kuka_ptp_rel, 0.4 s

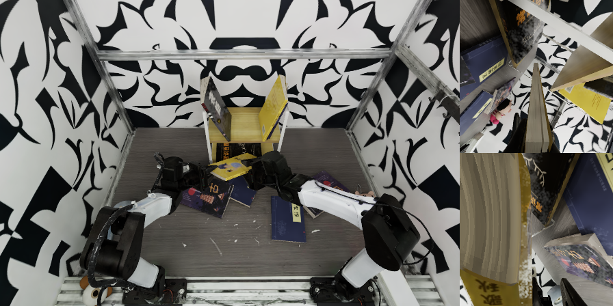R joints 39 94 61 1 -1 104, 373 4 172, 64 56 -53, -56 -14 -82, 54. L joints -12 87 39 27 38 -105, 379 119 163, 59 -76 -29, 54 9 84, 9. Camera -120 67 891, 62 -1 -78, -1 -100 0

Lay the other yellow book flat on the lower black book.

R: PTP_REL {A1 -0.09, A2 -0.01, A3 0.20, A4 -0.19, A5 -0.29, A6 0.04}
R: GRIP(11.2)
L: PTP_REL {A1 -0.09, A2 0.10, A3 0.36, A4 -0.62, A5 0.37, A6 -0.12}
L: GRIP(0.0)
